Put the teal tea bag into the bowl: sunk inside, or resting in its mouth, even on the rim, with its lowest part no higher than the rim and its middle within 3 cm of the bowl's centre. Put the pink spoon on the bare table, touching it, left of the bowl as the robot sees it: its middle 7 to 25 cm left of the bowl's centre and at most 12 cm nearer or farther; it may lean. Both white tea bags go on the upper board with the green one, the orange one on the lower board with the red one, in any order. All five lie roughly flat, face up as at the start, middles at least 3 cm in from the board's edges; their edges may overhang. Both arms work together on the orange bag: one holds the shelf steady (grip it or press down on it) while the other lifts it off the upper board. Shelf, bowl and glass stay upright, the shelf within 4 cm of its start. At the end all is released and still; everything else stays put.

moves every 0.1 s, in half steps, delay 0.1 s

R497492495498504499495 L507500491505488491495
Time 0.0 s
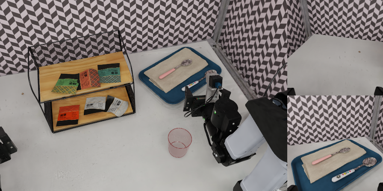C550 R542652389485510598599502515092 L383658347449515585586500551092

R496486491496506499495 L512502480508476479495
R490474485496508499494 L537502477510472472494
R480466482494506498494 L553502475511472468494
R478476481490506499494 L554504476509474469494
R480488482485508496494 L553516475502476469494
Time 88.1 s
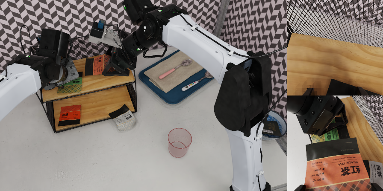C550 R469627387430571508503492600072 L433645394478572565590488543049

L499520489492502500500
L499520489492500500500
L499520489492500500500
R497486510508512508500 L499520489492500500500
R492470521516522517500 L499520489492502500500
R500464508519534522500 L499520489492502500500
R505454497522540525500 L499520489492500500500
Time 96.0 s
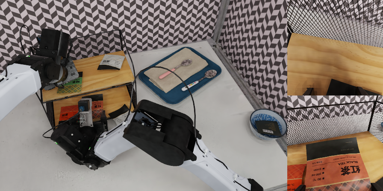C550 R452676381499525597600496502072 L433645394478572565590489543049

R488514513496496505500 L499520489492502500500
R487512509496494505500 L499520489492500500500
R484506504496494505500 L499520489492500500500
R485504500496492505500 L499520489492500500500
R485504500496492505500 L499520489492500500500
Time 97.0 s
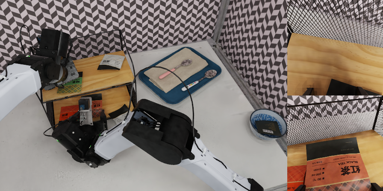C550 R451677383497527596600498504072 L433645394478572565590489543049

L499520489492500500500
L499520489492500500500
L499520489492500500500
L499520489492500500500
L499520489492502500500
L499520489492502500500
L499520489492500500500
L499520489492500500500
R502502499501500498517 L499520489492500500500
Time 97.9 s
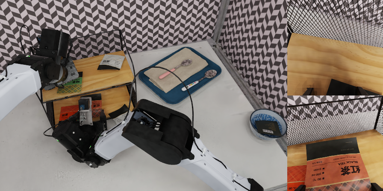C550 R451677383496527596600499505072 L433645394478572565590489543049

R502502499501500498517 L499520489492500500500
R502502499500500500511 L499520489492502500500
L499520489492502500500
L499520489492500500500
L499520489492500500500
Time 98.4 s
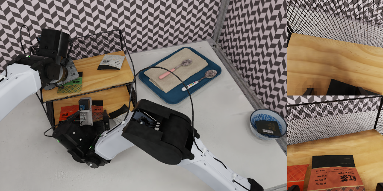C550 R451678383496527596600498505088 L433645394478572565590489543049

R505494483501504504500 L499520489492500500500
R507488467502508509500 L499520489492500500500
R510476443503510513500 L499520489492502500500
R509460422504510516500 L499520489492502500500
R505452429506508514500 L499520489492500500500
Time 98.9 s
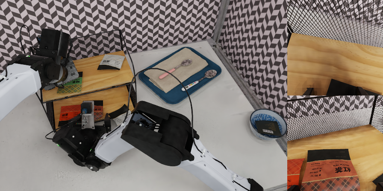C550 R453680379498527596600500502088 L433645394478572565590489543049

R508436427505506512500 L499520489492500500500
R515428430504506507500 L499520489492500500500
R520428427501506502500 L499520489492500500500
R530424423499506504500 L499520489492500500500
R540422424499506504500 L499520489492500500500
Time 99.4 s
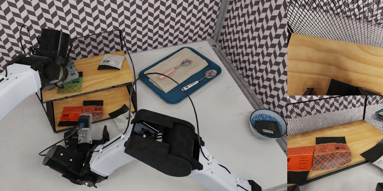C550 R453675364498528596600502502088 L433645394478572565590489543049

R541426443498506506500 L499520489492502500500
R555424453500508506500 L502502507502502499500
R569424459498508506500 L506484522514502496500
R582426460497508503500 L510466538523500492500
R587424462496508501500 L510464538525500492500
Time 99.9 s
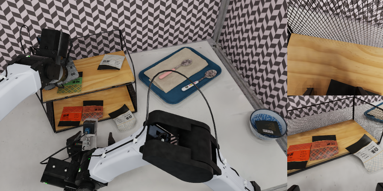C550 R460667354499531595600505500088 L433645395478572566590488543049

R588426466492508500500 L509460536525500492500
R590434469488508497500 L506456531522500494500
R595446487480508497500 L508442523518498495500
R599454503474508495500 L512430516514496496500
R590462511472506494500 L513422512511496497500
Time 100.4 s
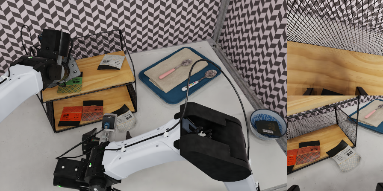C550 R474657349502537593600507495088 L434645398480570569590485542049

R580470533473510501500 L515408504516496496500
R570478548472510505500 L519394499522496496500
R564486553472510505500 L523382498528494495500
R560486554473510507500 L522380479533492495500
R557488549473508507500 L521376462535490495500
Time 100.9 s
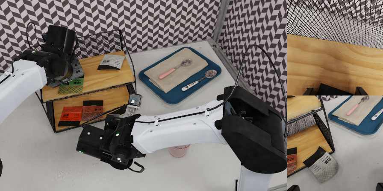C550 R490653359510551585598509483088 L437645396480574565590488542049

R561490550471508507500 L517374445537488494500
R547490534478504504500 L511374460537488494500
R545488533478506506500 L514378464541488495500
R548488536477506508500 L518382464545488496500
R556486547475510510500 L527390454545488496500
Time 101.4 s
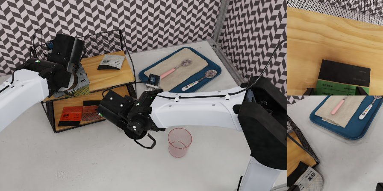C550 R501654370516564576596509473088 L442644384479574564589489543049

R544478535481508509500 L524380473548488492500
R536472535482506512500 L529396485548490492500
R535472537482508514500 L533414493545490494500
R547470548479512515500 L542430489545492496500
R539472538485510510500 L537418500543492493500
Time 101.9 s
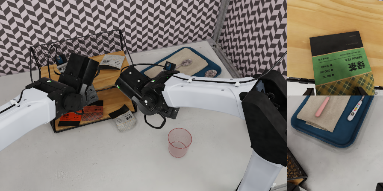C550 R511654381520573565592510461088 L450648374476571567590490542049

R531482538483508508500 L539430509541494495500
R529494539479508507500 L540432521541492493500
R535498553477512508500 L546452523538494496500
R535496545481512507500 L542458522534494497500
R521502543484510506500 L544470522532494498500
